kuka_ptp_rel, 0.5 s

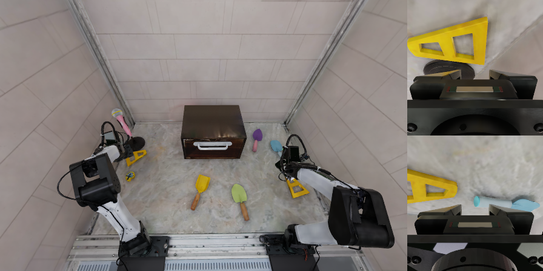R joints -5 85 43 -18 19 50, 329 -392 73, 43 -38 -82, 83 53 19, 42. L joints 25 112 73 -17 -2 -3, 438 511 66, 49 26 -83, -46 89 1, 42. Camera -51 60 811, 64 -1 -77, -1 -100 0

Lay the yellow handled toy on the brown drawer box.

R: PTP_REL {A1 -0.07, A2 -0.01, A3 0.13, A4 -0.11, A5 -0.07, A6 -0.04}
R: GRIP(42.5)
L: PTP_REL {A1 0.00, A2 0.02, A3 0.06, A4 -0.06, A5 -0.02, A6 -0.03}
L: GRIP(42.3)
